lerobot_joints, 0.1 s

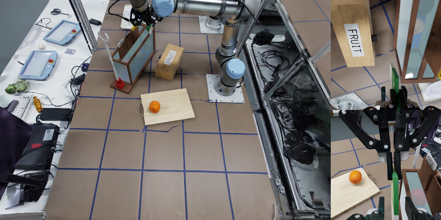R joints 113 -74 98 -165 -53 -28, 536 174 364, 32 79 -52, 93 -37 1, 32. L joints -80 -101 -70 -113 63 -54, 549 211 396, -14 -50 -86, 94 -34 5, 6. Camera 457 1128 1017, -2 -49 -87, -100 -2 4
{"right_j1.pos": 113.1, "right_j2.pos": -73.9, "right_j3.pos": 97.8, "right_j4.pos": -164.7, "right_j5.pos": -53.4, "right_j6.pos": -28.0, "right_grip.pos": 37, "left_j1.pos": -79.7, "left_j2.pos": -101.4, "left_j3.pos": -69.7, "left_j4.pos": -113.2, "left_j5.pos": 62.6, "left_j6.pos": -53.9, "left_grip.pos": 6}

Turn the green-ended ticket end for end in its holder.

{"right_j1.pos": 112.0, "right_j2.pos": -75.8, "right_j3.pos": 99.2, "right_j4.pos": -163.6, "right_j5.pos": -52.6, "right_j6.pos": -28.8, "right_grip.pos": 39, "left_j1.pos": -79.7, "left_j2.pos": -101.4, "left_j3.pos": -69.8, "left_j4.pos": -113.2, "left_j5.pos": 62.5, "left_j6.pos": -53.9, "left_grip.pos": 0}
